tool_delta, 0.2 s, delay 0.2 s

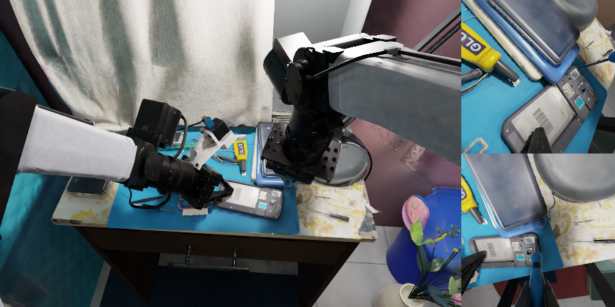R 91 448 297, -4 99 13, 93 9 -37, 12. L -17 524 318, 72 68 15, 55 -42 -72, 0. Camera 546, -2 79 61, 100 2 0

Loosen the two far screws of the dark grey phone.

R501506505499499388488 L491494501503496498500
